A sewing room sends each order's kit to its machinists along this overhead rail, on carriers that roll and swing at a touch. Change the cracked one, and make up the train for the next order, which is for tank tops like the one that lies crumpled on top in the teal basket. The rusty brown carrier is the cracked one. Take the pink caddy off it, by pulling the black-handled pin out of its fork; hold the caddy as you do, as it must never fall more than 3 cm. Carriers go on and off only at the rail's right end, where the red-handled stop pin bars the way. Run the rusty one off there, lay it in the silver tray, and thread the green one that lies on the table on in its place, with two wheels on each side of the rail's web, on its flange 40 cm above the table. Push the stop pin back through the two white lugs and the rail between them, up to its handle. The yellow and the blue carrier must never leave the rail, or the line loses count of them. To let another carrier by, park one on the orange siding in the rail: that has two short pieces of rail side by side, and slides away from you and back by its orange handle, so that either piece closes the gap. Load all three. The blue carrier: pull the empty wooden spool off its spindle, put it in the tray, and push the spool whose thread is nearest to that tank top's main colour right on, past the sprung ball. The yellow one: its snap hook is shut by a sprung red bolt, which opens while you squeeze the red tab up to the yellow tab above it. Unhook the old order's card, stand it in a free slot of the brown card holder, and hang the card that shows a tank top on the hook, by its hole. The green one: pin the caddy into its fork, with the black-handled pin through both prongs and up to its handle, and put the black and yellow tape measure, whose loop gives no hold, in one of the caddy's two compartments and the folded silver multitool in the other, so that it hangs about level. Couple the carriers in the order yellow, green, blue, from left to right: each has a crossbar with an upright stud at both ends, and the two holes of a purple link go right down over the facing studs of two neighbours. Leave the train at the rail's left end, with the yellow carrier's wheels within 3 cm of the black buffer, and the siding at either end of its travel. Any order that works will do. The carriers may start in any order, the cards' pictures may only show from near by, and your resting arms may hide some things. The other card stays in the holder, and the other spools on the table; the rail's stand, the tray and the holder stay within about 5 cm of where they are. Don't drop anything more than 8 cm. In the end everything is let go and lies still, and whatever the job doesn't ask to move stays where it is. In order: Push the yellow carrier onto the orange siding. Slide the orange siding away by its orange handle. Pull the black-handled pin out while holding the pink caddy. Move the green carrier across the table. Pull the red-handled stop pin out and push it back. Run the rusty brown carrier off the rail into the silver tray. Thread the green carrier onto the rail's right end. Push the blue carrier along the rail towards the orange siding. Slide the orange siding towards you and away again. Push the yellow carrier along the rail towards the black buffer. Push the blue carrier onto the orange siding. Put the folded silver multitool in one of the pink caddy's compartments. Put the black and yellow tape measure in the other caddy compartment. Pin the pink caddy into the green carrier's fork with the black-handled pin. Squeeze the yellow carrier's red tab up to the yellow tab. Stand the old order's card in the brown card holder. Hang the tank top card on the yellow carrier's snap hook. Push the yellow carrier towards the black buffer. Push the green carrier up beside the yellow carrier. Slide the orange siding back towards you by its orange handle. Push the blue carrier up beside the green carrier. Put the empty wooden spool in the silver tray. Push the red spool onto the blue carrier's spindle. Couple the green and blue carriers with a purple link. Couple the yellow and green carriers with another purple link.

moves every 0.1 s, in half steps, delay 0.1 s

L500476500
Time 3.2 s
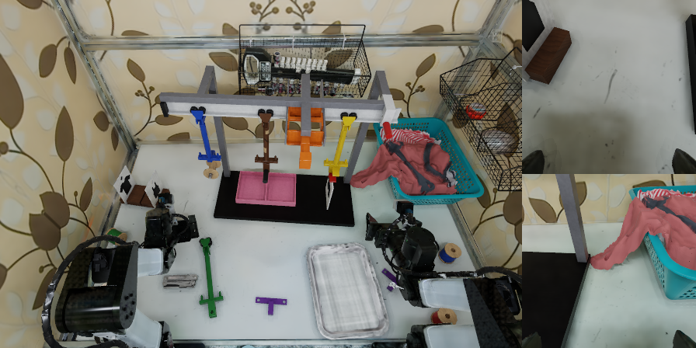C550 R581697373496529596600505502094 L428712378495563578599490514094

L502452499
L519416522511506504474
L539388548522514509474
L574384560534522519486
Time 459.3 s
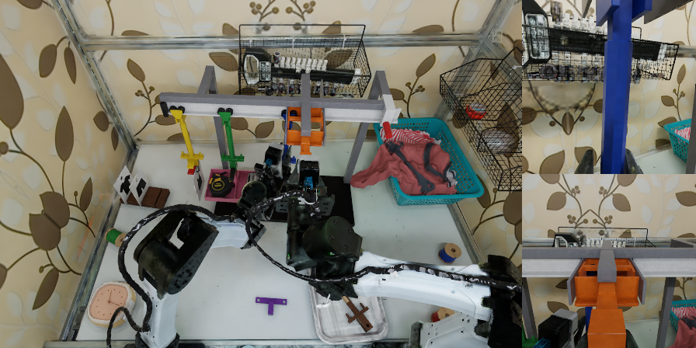C550 R516619357508486599600501492022 L509651400533473590594498465021

L468484502504486498500
L477486502504490498500
L483488502504494498500
L488492503504496500500
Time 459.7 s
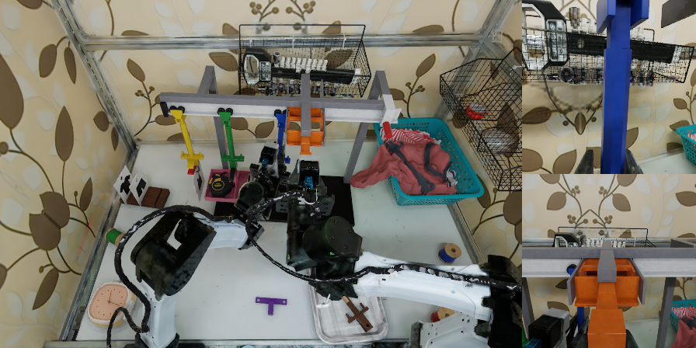C550 R516619357508486599600501492022 L506649400528472592596498470021

L490494503
L492492502
L494494501
L496496500
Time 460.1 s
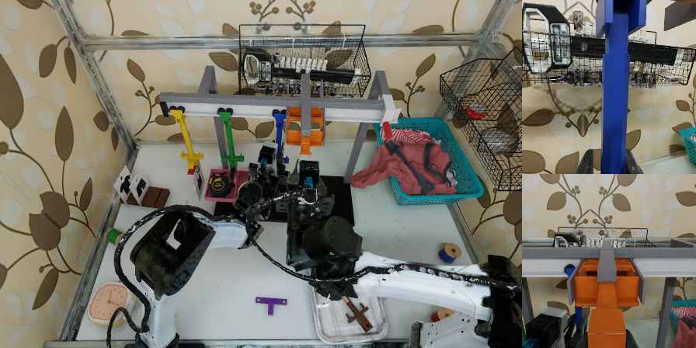C550 R516619357508486599600501492022 L505649400527471592596498471021

L498498501
hold
hold
hold
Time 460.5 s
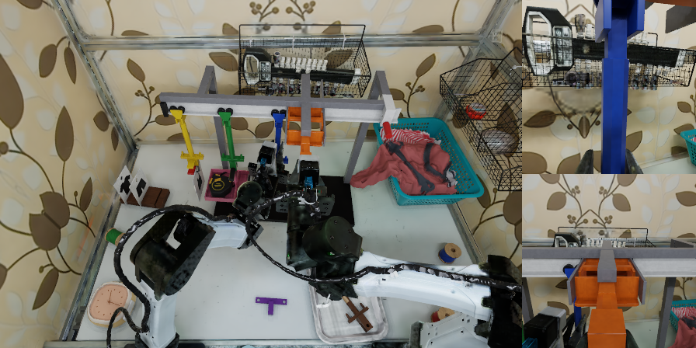C550 R516619357508486599600501492022 L505648400526470592596498472021

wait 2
R501500502
R501500502499500498521
R501500502499500498521
R502500504500500500513
R503498505
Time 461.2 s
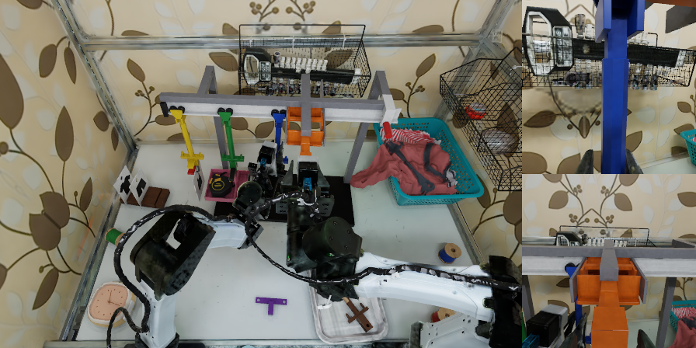C550 R515619356507487599600500493042 L505648400526470592596498472021

R504498505
R504498505
R502498504
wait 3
R501500497
R499502494
R497506486501500497500
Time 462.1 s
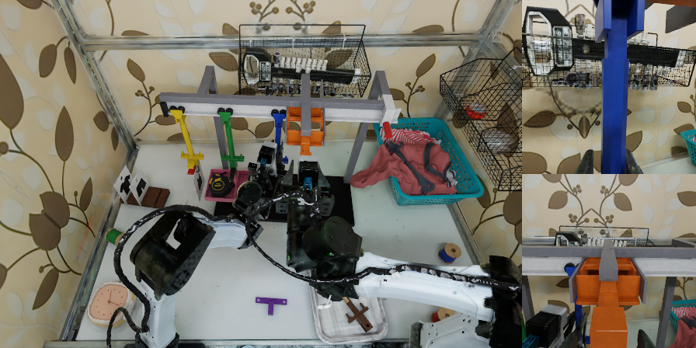C550 R516619357507486599600501493042 L505648400526470592596498472021

R496510478
R493516468
R491522460498500492500
R497532462497502493500
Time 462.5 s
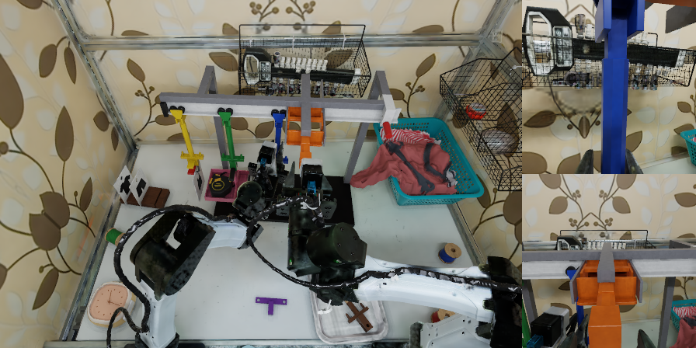C550 R516618353507485599600504494042 L505648400526470592596498472021

R500544464496502491500
R508568471497502490500
R515586475497502488500
R527604482497504490500 L502502499497498499500
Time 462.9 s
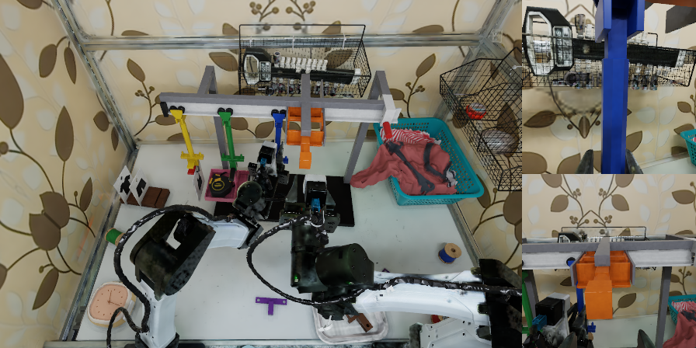C550 R518624348507485599600503494042 L505648400526470592596498472021

R536612487497502495500 L505502497496498500500
R539608499499502507500 L504504498489494501500
R540600505499500521500 L504506498486492503500
R536576520504498545526 L501502497481488502500
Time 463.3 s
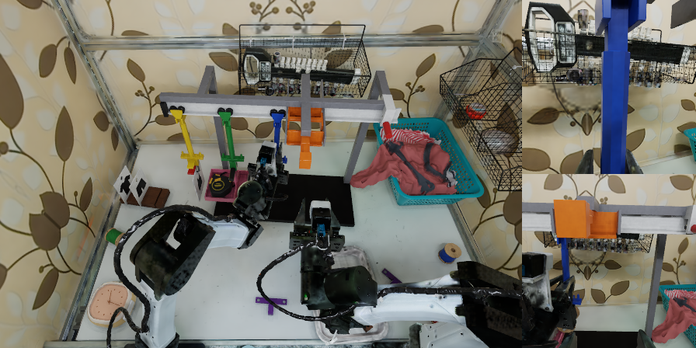C550 R523641347507487599600502493042 L504650401524474594597499475021

R536562533506496562526 L504498494480486501500
R526544545511490577514 L504496494479486502500
R515536553512484585500 L502500495477484502500
R498538556512472588500 L499508498475484503500
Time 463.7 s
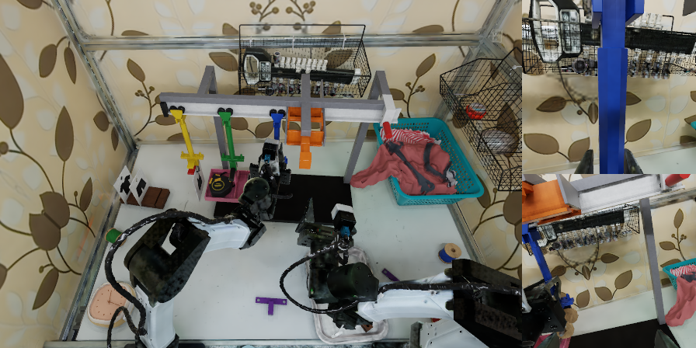C550 R531648354513487598593536492068 L504650400517483597598498482021

R485544556512464588500 L499510498475484503500
R467564552507452583500 L498512496475486503500
R452580548504444581500 L500510496478486504500
R436602542497436572500 L499506494483490502500
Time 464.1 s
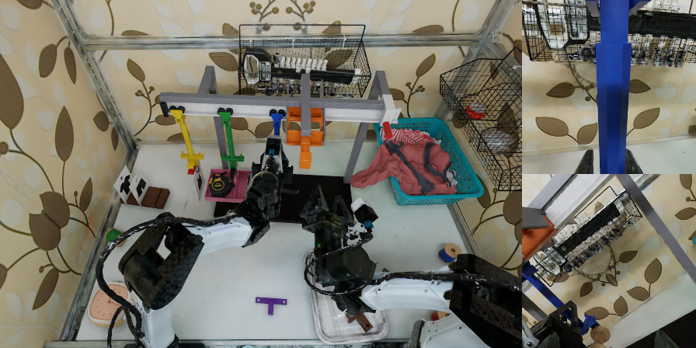C550 R531653363505483598568573509068 L503652401510494599599498490021

R429612537492430571500 L499502494487492502500
R425602530488426571500 L499500494491494500500
R424586526485424574500 L502494495
R424562530480424572500 L504486494
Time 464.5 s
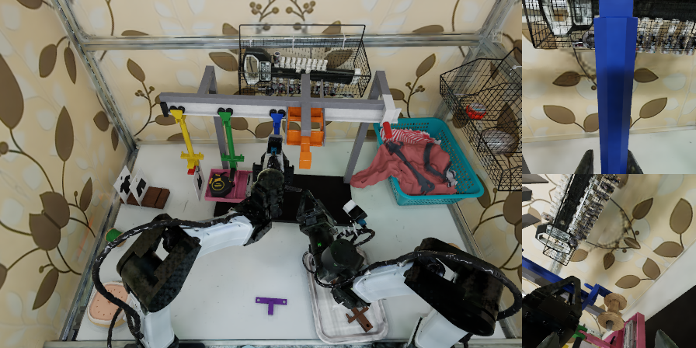C550 R522670371481487597537591520068 L503654401506500600600500494021

R421550534474424570500 L505484493
R425526539471432563500 L504484494
R427514538469436555500 L503488496
R439516525470448539500 L502494499
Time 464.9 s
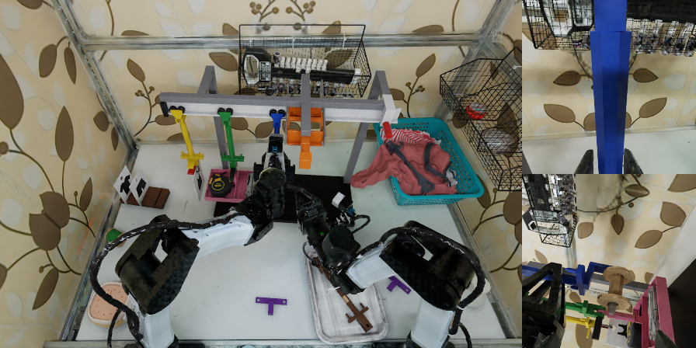C550 R514674380457487589499599514068 L503652400506500600600498494021

R452526516472458525500
R466536503478472510500
R477536498486482503500
R485532496490490498500
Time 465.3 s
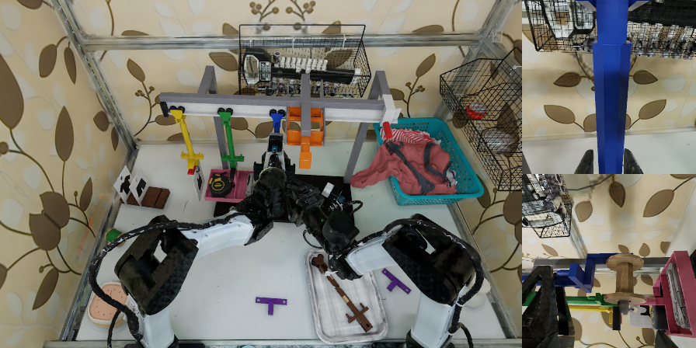C550 R510674382445488583486599505068 L503652400506500600600498494021

R490526498494494496500
R494522501
R496518500
R498516501
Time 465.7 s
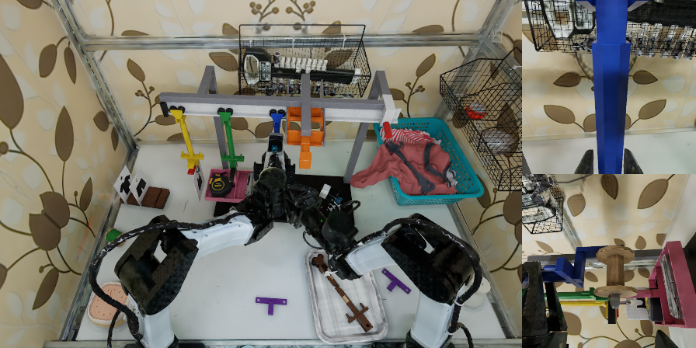C550 R508676381442491581486599501068 L503652400506500600600498494021

R498510501
hold
hold
hold
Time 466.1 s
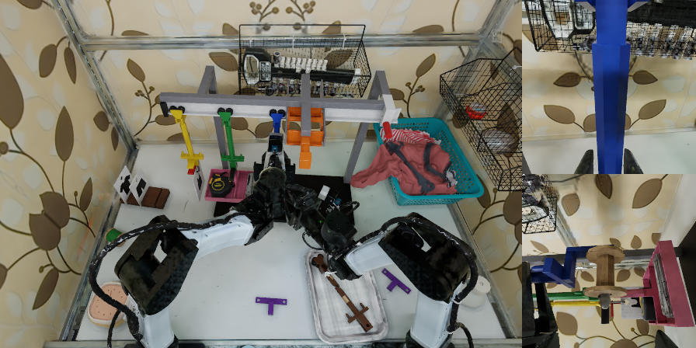C550 R508678381442493581487599500068 L503652400506500600600498494021

hold
hold
L500502500500500500480
L500502500500502500480
L500502500500500500487
